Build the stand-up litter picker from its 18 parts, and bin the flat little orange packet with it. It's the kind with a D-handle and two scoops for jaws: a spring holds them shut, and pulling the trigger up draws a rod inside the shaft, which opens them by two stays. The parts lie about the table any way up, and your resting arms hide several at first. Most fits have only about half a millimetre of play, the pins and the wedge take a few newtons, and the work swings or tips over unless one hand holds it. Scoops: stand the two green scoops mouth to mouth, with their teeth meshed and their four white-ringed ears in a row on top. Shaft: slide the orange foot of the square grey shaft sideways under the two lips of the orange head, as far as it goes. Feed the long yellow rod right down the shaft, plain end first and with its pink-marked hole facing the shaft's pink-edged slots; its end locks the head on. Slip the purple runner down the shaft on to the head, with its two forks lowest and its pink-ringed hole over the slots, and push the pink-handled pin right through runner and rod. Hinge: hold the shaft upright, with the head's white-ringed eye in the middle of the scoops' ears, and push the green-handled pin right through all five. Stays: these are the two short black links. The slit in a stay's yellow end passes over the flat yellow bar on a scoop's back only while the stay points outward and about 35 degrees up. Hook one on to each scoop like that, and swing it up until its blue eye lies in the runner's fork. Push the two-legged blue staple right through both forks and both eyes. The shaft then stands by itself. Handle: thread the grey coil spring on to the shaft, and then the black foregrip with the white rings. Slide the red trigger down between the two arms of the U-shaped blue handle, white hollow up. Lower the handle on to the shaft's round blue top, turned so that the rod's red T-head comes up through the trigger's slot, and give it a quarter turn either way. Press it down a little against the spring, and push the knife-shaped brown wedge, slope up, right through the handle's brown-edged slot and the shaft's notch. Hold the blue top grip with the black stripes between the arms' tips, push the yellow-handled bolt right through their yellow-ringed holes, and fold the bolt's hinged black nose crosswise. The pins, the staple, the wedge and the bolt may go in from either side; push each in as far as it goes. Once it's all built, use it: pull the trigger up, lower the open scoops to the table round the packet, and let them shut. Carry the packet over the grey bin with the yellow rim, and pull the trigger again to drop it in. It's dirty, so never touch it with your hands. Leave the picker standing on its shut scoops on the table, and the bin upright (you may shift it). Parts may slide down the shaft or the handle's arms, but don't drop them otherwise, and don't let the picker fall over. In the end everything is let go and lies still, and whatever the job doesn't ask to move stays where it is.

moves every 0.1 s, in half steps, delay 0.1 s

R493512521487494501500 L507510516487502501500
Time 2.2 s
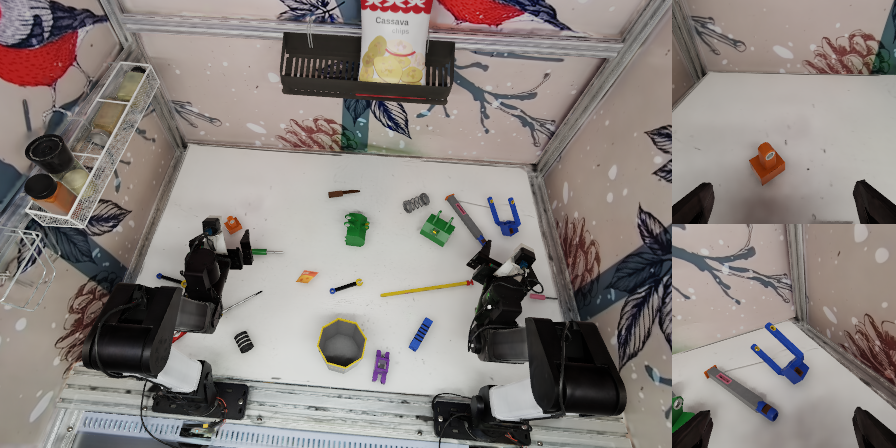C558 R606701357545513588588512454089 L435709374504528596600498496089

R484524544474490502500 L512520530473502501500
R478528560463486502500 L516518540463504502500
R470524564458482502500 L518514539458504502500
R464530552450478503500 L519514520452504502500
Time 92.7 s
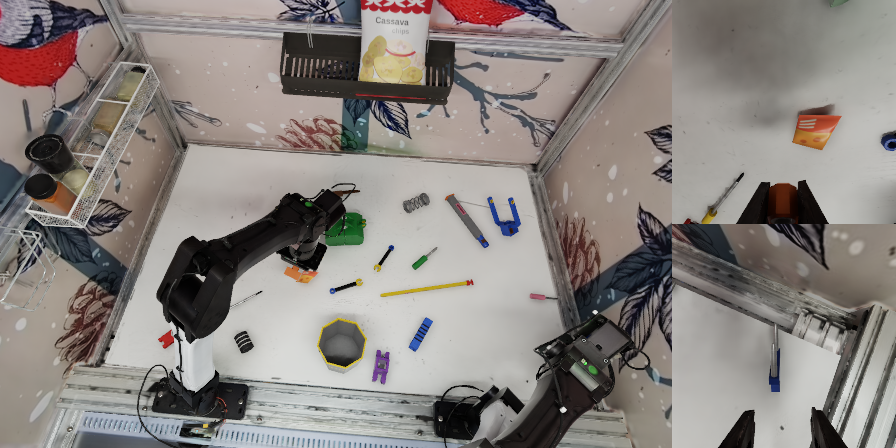C558 R627710293549586517534500406034 L480715352485599506590516459016

L497532387447514509490
L494528395452512508490
L492528388450514509490
L494526384447514509490
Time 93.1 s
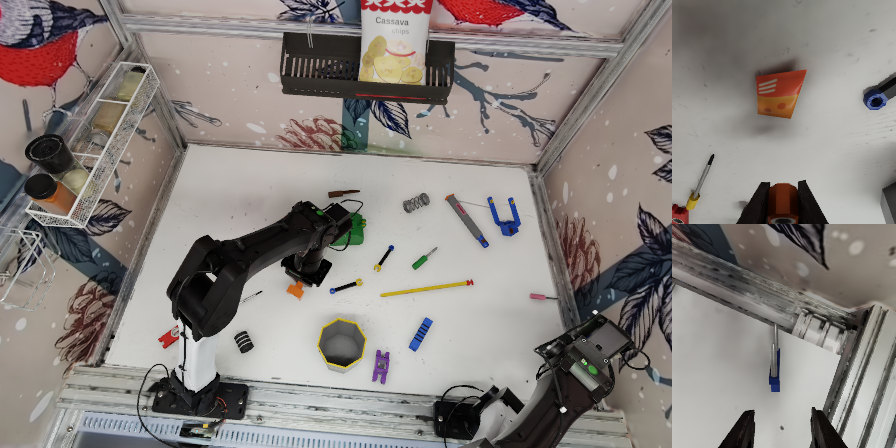C558 R627710293549586517534500406034 L482719342483598490587510452016

L494522395453512509490
L491522398453512509490
L488518406456510509490
L486512419463508508490
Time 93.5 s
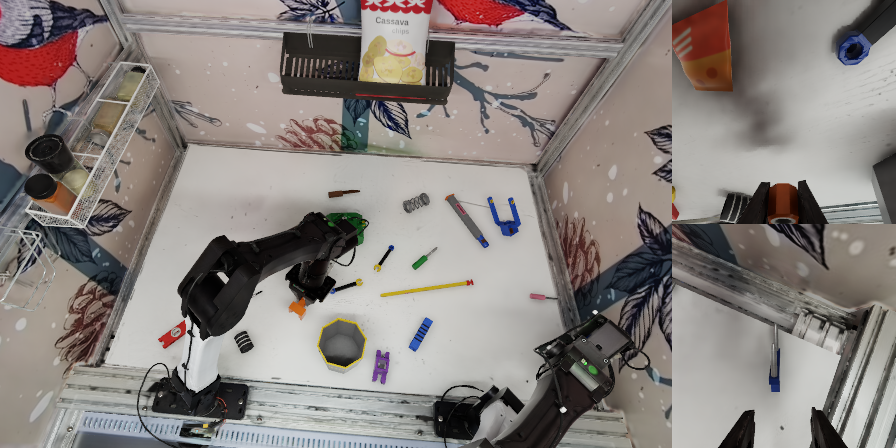C558 R627710293549586517534500406034 L484724332479595476584504446016

L484516435469504508490
L481520449476502507490
L481522457480502508490
L484516463483502505490
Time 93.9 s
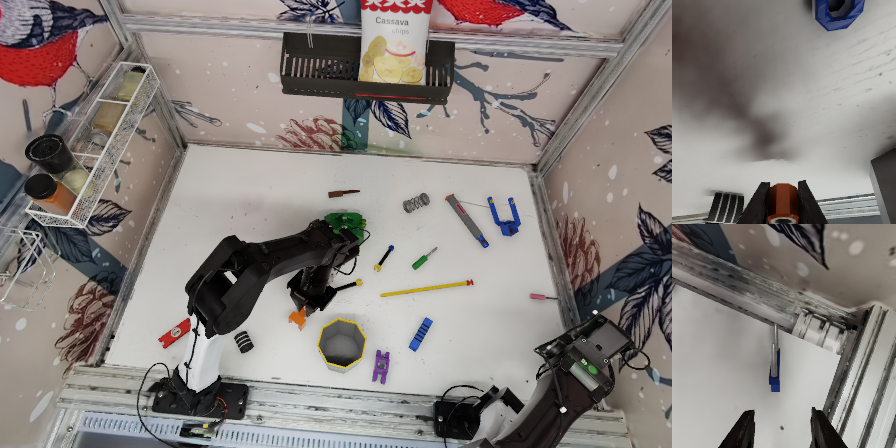C558 R627710293549586517534500406034 L483727327477593470583502444016

L488514467484502504490
L489512469487502504490
L486516469487502504490
L486516469487502504490
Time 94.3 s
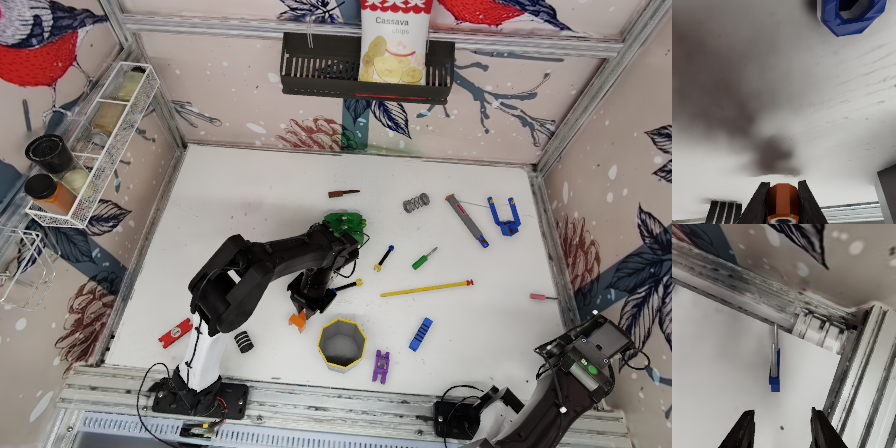C558 R627710293549586517534500406034 L483730327478593469583502444016

L486516469486502505490
L488512470486502505490
L486506469486502505490
L484500469487502504490
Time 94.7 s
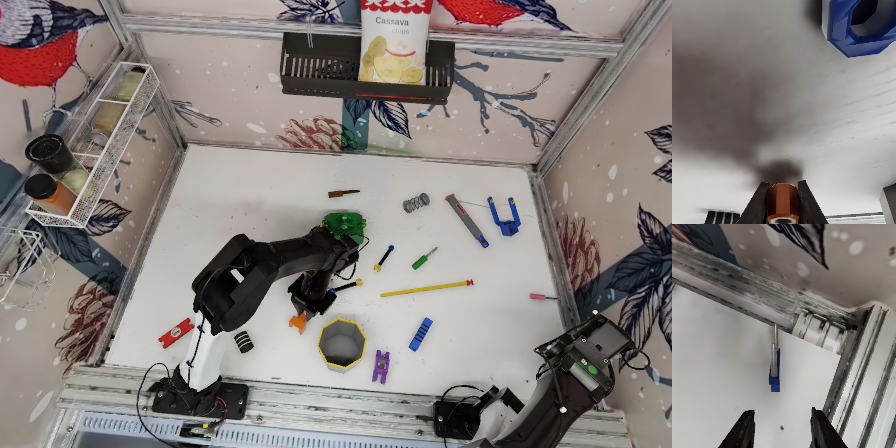C558 R627710293549586517534500406034 L483732327477592469583502444016

L484498469487502504490
L484498469487502504490
L484498469487502504490
L486498471487500504490
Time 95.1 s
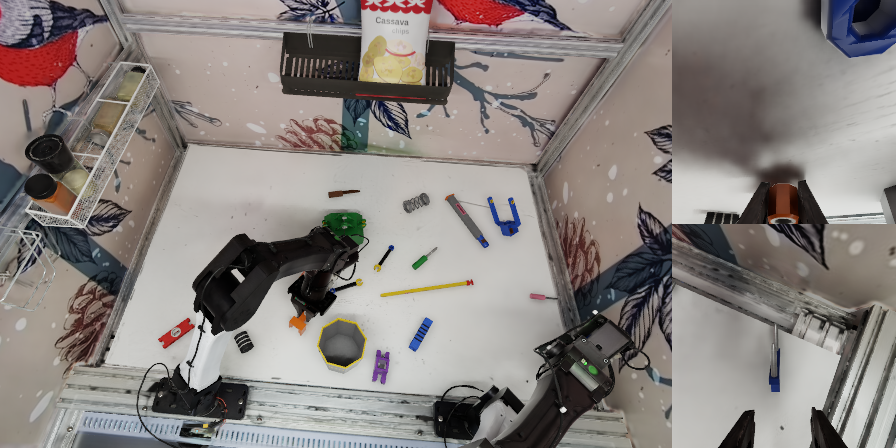C558 R627710293549586517534500406034 L483733326477592467583501444016

L488496479491500503490
L492496486494500503490
L493496487
L497496494
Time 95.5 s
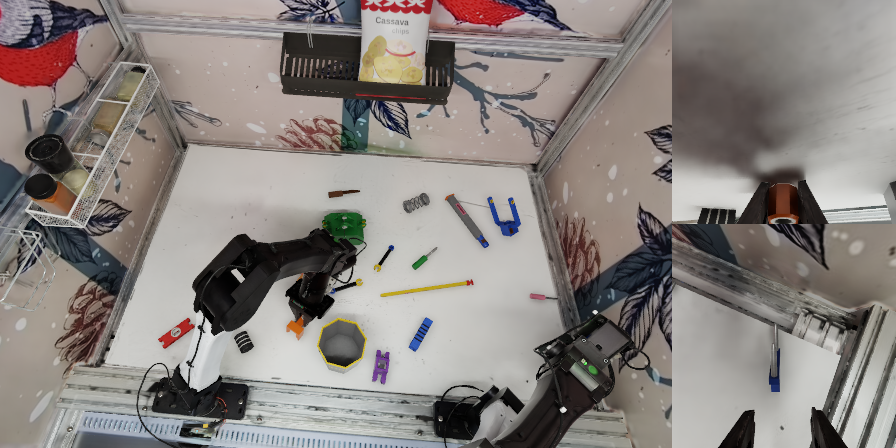C558 R627710293549586517534500406034 L482733324476590464583500444016

L499496499
L500496500
L500496500
L500496500
L500496500
L500496500
L500496500
L501496501
L501496501
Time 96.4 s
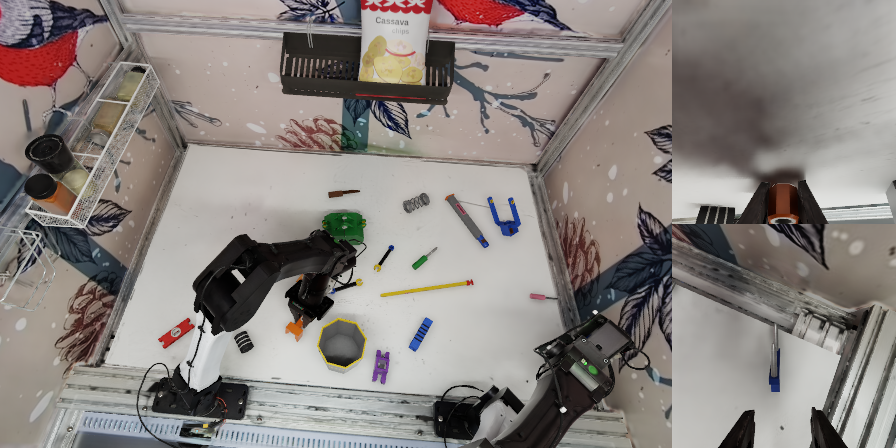C558 R627710293549586517534500406034 L481733323475590463583500444016

L501496501
L503498503
L503498503
L503498503501500499516
L503498503501500499516
L503498503501500499514
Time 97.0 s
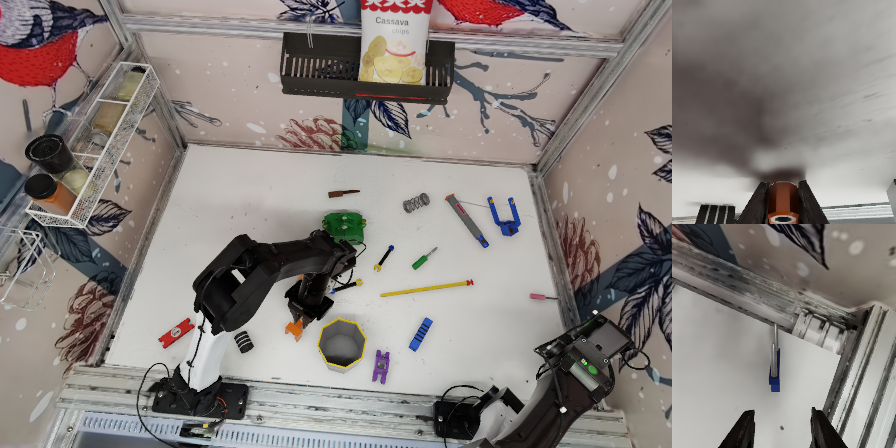C558 R627710293549586517534500406034 L481733323475590463583500444030

L503498503
L503498503
L503498503
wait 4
R507518507
R514536517
